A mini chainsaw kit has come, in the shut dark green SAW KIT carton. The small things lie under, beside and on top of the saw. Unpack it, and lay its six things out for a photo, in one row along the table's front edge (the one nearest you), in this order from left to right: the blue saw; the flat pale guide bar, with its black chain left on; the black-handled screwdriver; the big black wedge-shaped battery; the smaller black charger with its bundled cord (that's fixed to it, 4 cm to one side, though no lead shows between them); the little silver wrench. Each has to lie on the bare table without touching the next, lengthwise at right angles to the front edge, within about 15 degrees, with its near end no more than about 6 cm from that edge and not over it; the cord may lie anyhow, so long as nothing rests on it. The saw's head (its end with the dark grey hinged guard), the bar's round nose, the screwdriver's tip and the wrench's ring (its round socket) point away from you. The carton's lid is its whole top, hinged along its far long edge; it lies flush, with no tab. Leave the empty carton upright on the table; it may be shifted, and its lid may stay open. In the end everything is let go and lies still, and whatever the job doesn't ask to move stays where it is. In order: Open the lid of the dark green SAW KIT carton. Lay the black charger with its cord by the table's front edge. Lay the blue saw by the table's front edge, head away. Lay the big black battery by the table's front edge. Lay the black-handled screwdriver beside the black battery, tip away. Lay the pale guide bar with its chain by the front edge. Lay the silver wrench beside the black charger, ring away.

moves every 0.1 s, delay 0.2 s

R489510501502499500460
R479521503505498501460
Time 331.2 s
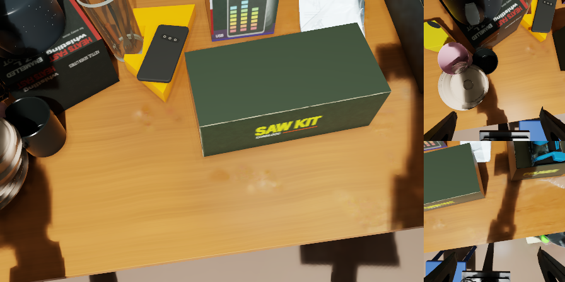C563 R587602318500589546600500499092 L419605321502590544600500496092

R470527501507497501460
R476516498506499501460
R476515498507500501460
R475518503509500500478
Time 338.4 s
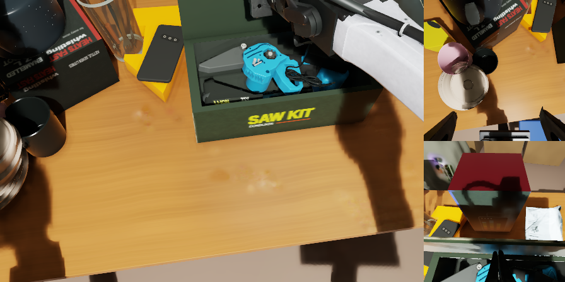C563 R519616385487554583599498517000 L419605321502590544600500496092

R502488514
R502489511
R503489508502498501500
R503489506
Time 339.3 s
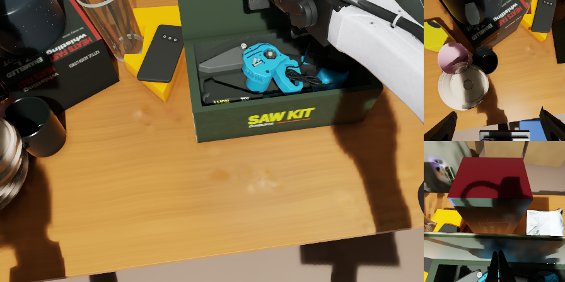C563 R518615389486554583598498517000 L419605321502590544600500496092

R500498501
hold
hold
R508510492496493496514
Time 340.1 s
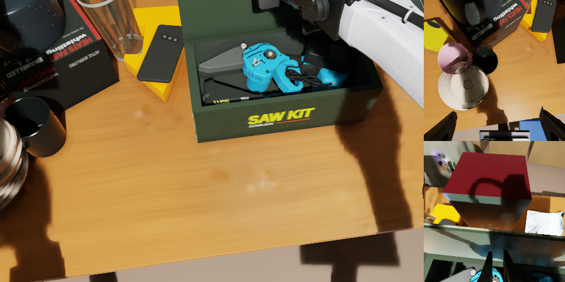C563 R524622388482561577596494527013 L419605321502590544600500496092

R513501472496473494510
R511502477497473493514
R511504482497472493509
R511508484497472493513
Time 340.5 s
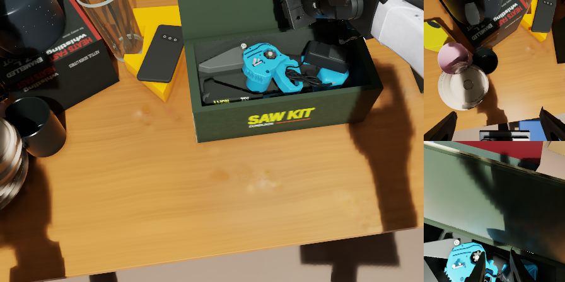C563 R530627383472569567589491545029 L419605321502590544600500496092

R511508488498472493510
R510512492497472493514
R510520493496472493509
R511522495496472493507
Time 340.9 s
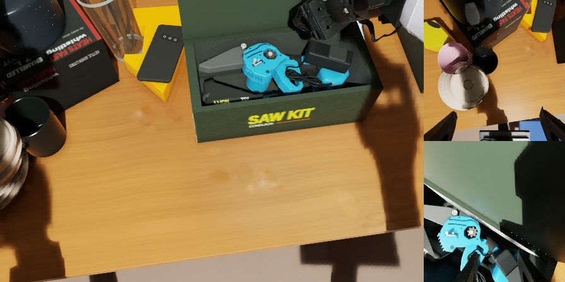C563 R537631378463576553574489566047 L419605321502590544600500496092

R512521495497472494500
R505510498500479496500
R504508499501481497500
R504508498500482497500
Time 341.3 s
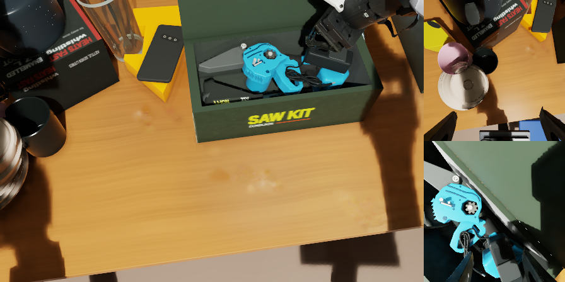C563 R543639375459584535555492583056 L419605321502590544600500496092

R505510498499483497500
R505509499500488498500
R503508499500489499500
R502505498499490499500
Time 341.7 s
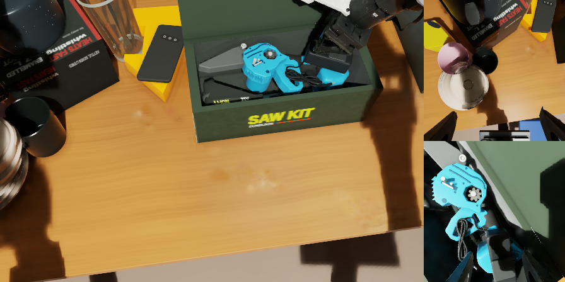C563 R546643375458587526541493591056 L419605321502590544600500496092

R502505499499491499500
R503507499499491499500
R503508499498492499500
R503508499499492499500
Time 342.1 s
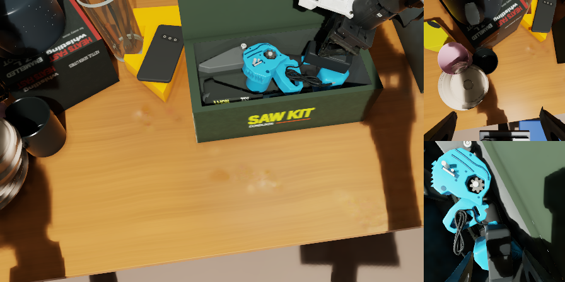C563 R547645374458588520532494595056 L419605321502590544600500496092

R502507499499493499500
R501504498499495500500
hold
hold
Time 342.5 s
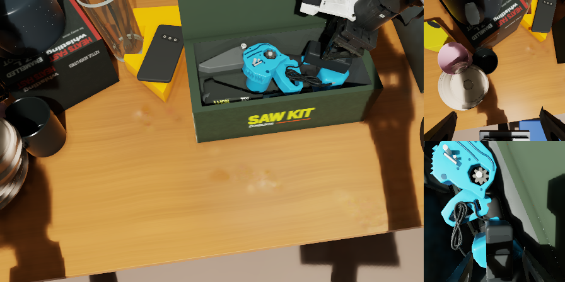C563 R549647374458590515524495597056 L419605321502590544600500496092

R499501499
R498502498
R498502499
R498501499
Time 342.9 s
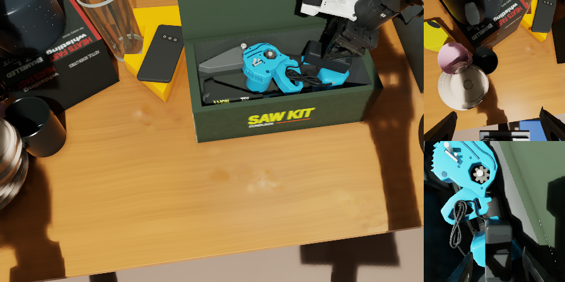C563 R549647374458590515523494597056 L419605321502590544600500496092

R499502499
hold
hold
hold
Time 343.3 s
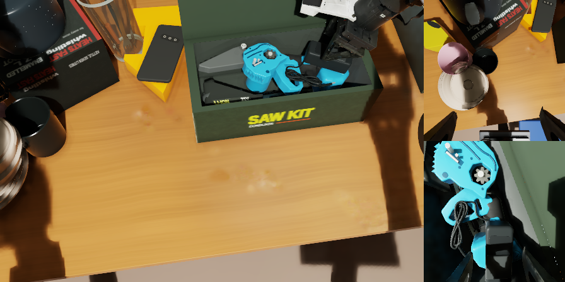C563 R549647374458589515523495597056 L419605321502590544600500496092

R500509499500501500500
R501516498499502500500
R502518494498503500500
R502508495499504499500
R502498496501504500500
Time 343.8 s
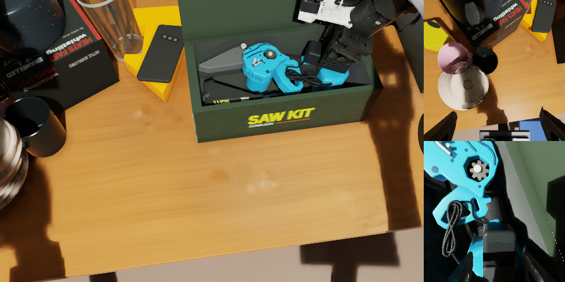C563 R549654374457589513523496597056 L419605321502590544600500496092

R502494496501504499500
R502494495501504499500
R502495497501503499500
R502497499501503499500
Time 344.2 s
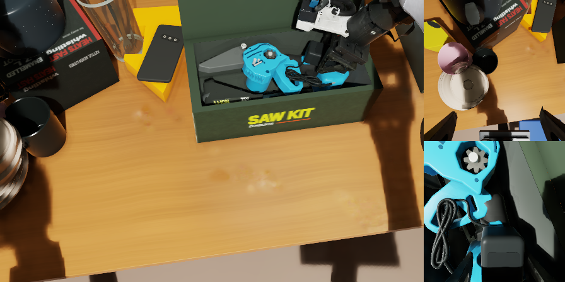C563 R548658374457589514524496597056 L419605321502590544600500496092

R502499500501503499500
R503500500501503499500
R504500499500503498500
R504499497499503498500
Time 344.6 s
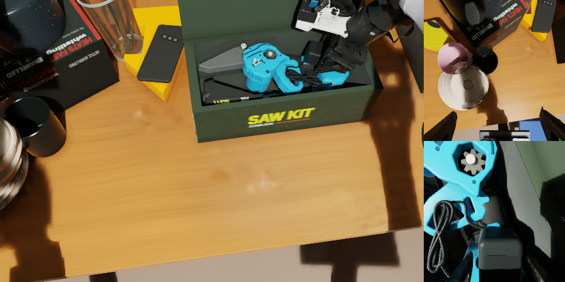C563 R548658375456588516524495597056 L419605321502590544600500496092

R505499497499503497500
R505499497499503497500
R505499497499503497500
R505499497499503498500
R504499497499503498500
R504499498499502498500
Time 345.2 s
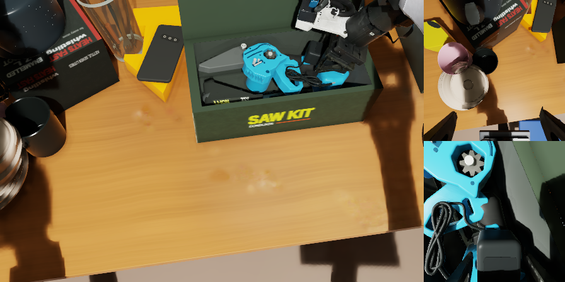C563 R548658375456588516525495597056 L419605321502590544600500496092

R504499499
R503499500
R503499501
R503499501
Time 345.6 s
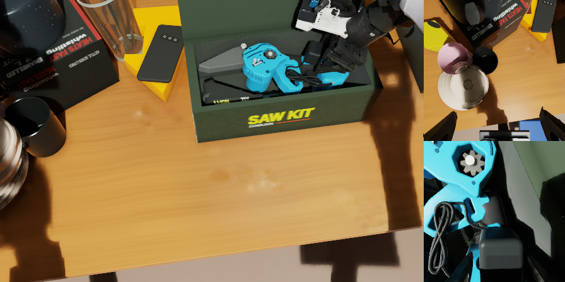C563 R548658375456588516526495596056 L419605321502590544600500496092

R503498501
R502498501
R502499501
R502498501
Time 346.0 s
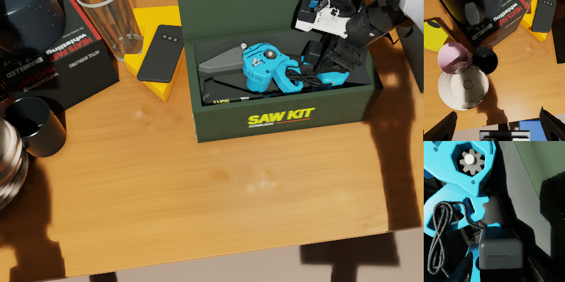C563 R548658375457589516526495596056 L419605321502590544600500496092

R502499501
R502498501
R501499501
R501499501
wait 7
R501499501500500500492
R501499501500500500492
R500499501501500500484
R499500501500500501484
R498501499500500501484
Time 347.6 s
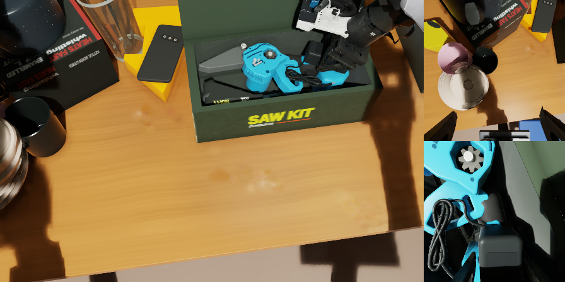C563 R549657375458589517527495596043 L419605321502590544600500496092

R497500499500500501484
R497501499499499501492
R497501499500499501492
R496493503502499501492
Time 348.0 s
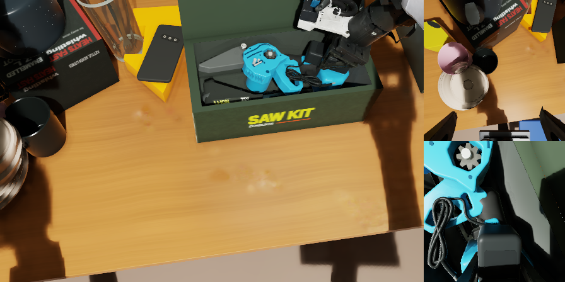C563 R550657375459590517527494596040 L419605321502590544600500496092

R497487505503499501490
R497480505502499501490
R497474506502499501490
R496464507505500502490
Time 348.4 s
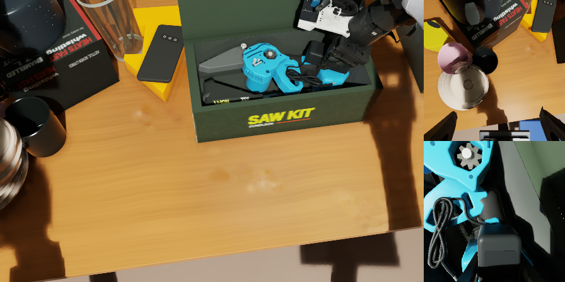C563 R550656374459590516527495596040 L419605321502590544600500496092

R496461505506500502490
R496465500505501502490
R496465498506501502490
R495472498505501501490
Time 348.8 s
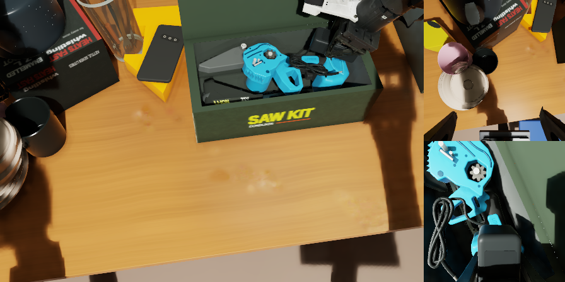C563 R550646374459590517528494596040 L419605321502590544600500496092

R493473498505500502490
R491478500505499503490
R490481501505498503490
R490482500505498503490
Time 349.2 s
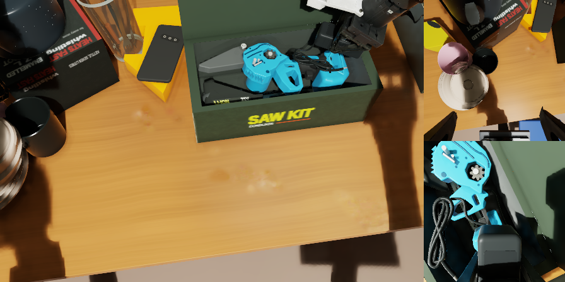C563 R552643373461590519531493595040 L419605321502590544600500496092

R490482500505497503490
R490483500504497503490
R491488501503498503490
R493494501502498503490
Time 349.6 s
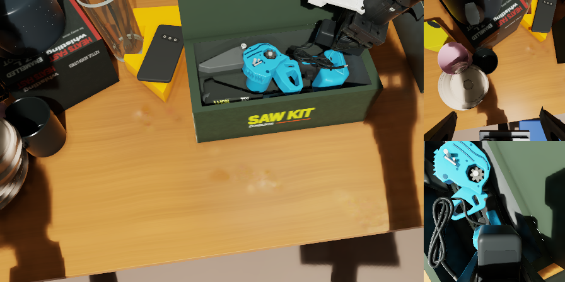C563 R552641373461590521531491595040 L419605321502590544600500496092

R494497500
R495498500
R496499500
R497499500
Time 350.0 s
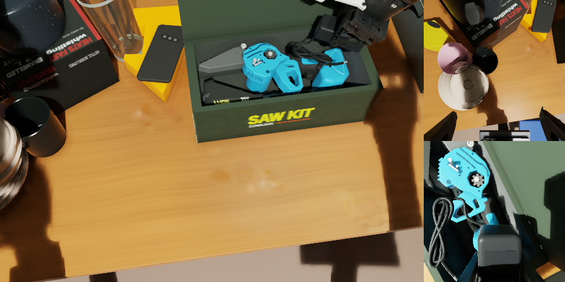C563 R551639374459589522531490595040 L419605321502590544600500496092

R498500500
R498500500
hold
hold
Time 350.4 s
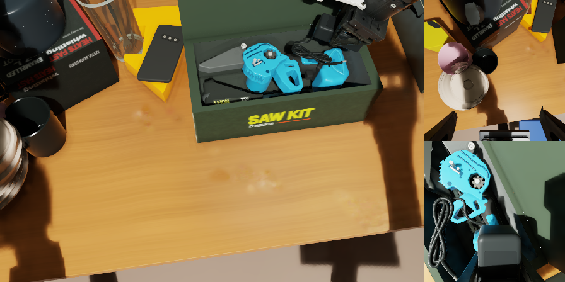C563 R550638374458588523531490595040 L419605321502590544600500496092

hold
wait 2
R501501484498506498490
R502501470496511497490
R503500458493515497490
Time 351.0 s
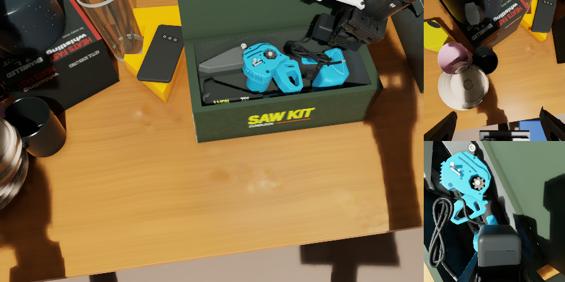C563 R550639374458588524530489595040 L419605321502590544600500496092

R506499457495519496490
R510505457494523496490
R512510462493522496490
R513513463493524496490
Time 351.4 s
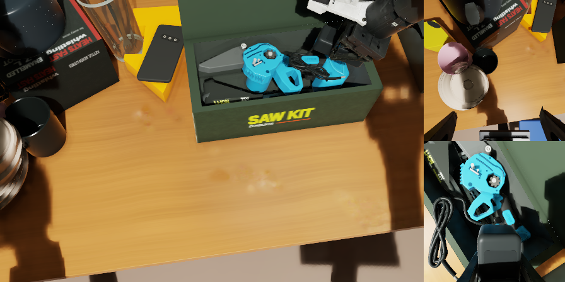C563 R549635359463588529542489590040 L419605321502590544600500496092

R514516462493525495490
R513516466493523495490
R513516467494524495490
R514519465495526495490
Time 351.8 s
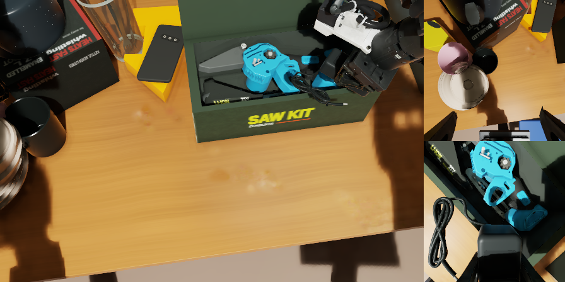C563 R550635346470590532558490581040 L419605321502590544600500496092

R513520468494523496490
R514521469494524496490
R514525469495526495490
R513525472494523495490
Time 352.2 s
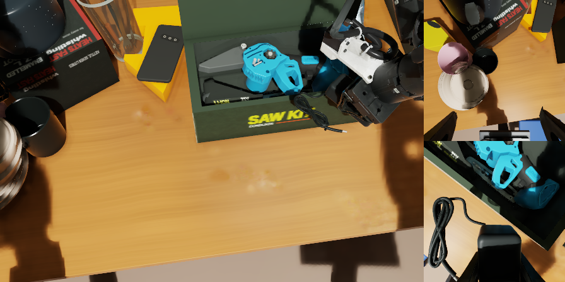C563 R551637337477590536570490570040 L419605321502590544600500496092

R514527473494525495490
R515530473495527494490
R515530475494524494490
R516532477495525494490
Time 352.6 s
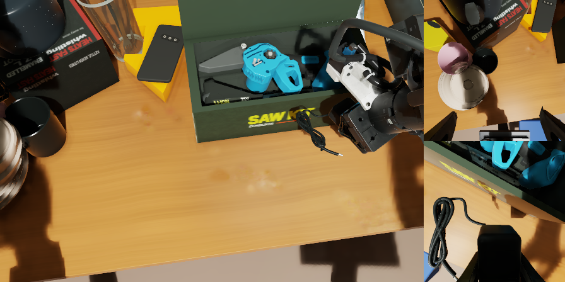C563 R552643325485592537583492555040 L419605321502590544600500496092

R517536478495526494490
R516535478495524494490
R516538481495522494490
R516541485496521493490
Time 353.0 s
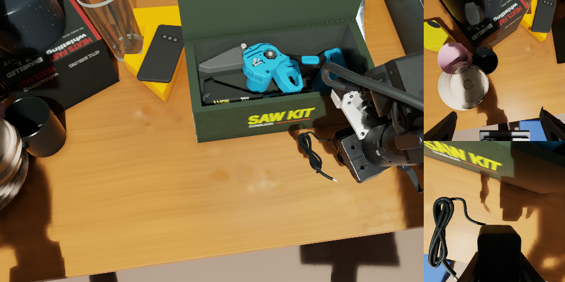C563 R553651317493594535592492539040 L419605321502590544600500496092

R516545484495519493490
R516541485494517493490
R515537490496514493490
R513535495497510493490
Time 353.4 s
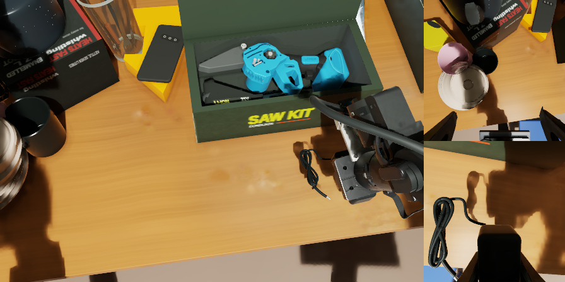C563 R554661313499594534596492525040 L419605321502590544600500496092

R513533495496508493490
R514531494496506493490
R513527494496506493490
R513525494496505493490
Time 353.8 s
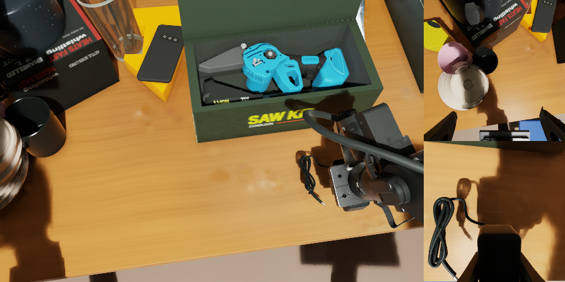C563 R554667313500594535598493520040 L419605321502590544600500496092

R513524494496505493490
R513524494496505493490
R513524494496505493490
R513522494496504493490
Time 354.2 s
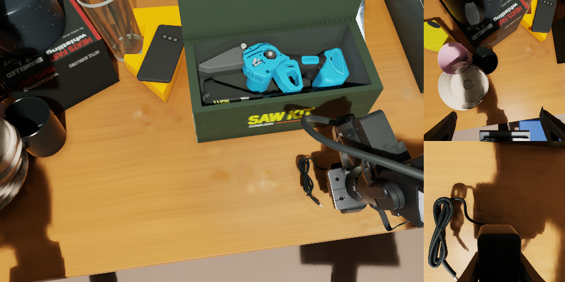C563 R554671313500594535598493519040 L419605321502590544600500496092

R513519493496504493490
R513517493496504493490
R513515494496504493490
R513515494496504493490
